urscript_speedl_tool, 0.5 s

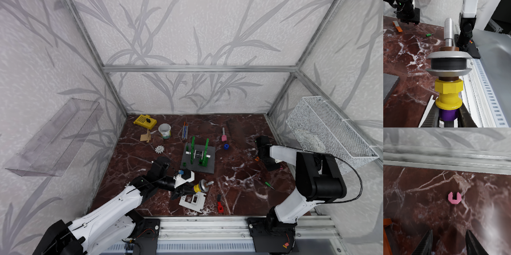R 485 764 350, 64 76 7, 10 1 -99, 42. L 10 644 178, 92 38 -11, -4 -20 -98, 22. Camera 800, 0 77 64, 100 0 0

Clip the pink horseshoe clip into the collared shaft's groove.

speedl(in_tool([-0.001, -0.003, -0.001, 0.01, 0.00, 0.00]), a=5) # right
rq_move(140) # right
speedl(in_tool([0.000, 0.000, 0.000, 0.00, 0.00, 0.00]), a=5) # left
rq_move(225) # left
